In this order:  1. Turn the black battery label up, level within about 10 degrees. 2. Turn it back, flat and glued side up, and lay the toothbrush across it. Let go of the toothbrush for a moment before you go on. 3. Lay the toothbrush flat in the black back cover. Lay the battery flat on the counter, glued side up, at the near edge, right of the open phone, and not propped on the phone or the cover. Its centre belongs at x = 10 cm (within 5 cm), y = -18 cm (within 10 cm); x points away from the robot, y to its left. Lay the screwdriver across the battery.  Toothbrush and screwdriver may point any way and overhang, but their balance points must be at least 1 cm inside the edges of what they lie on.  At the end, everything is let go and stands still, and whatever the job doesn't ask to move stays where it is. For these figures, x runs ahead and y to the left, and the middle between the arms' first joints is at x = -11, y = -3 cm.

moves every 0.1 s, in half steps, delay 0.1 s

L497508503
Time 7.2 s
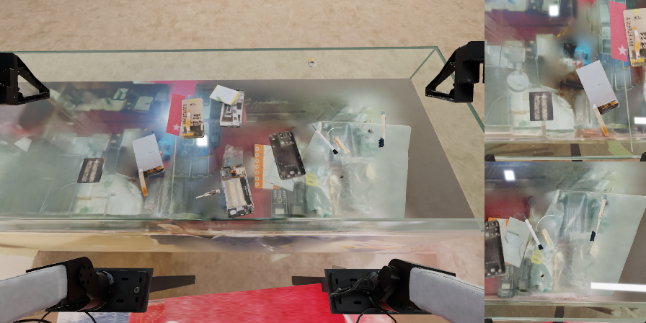C563 R581566317500588548600501498095 L410567319500588548600500499095

L488528510497500500500
L476560518494498500500
L460592524493498501500
L450618525491498502500
L444636524493500501500
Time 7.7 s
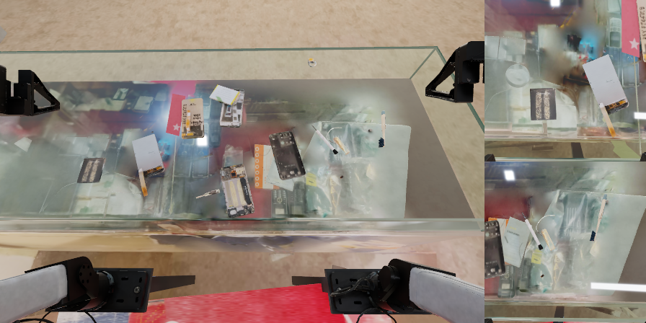C563 R581566317500588548600501498095 L405581320499591541600500501095

L445648516496502501500
L446654505497502500500
L452648491500502500500
L463634485503504500500
L473614481504504502500
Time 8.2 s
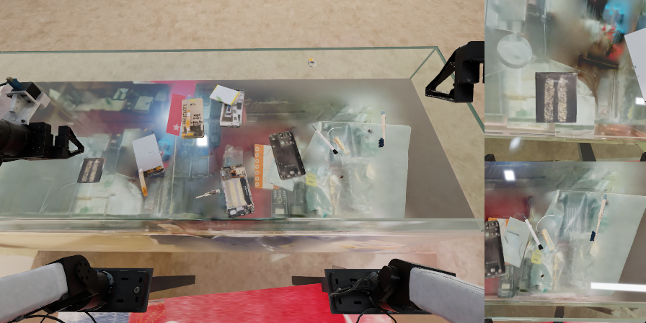C563 R581566317500588548600501498095 L396615315500595531600498505095

L481586484506504500500
L488554495507504502500
L491522505508504501500
L497506508507504499500
L500502506
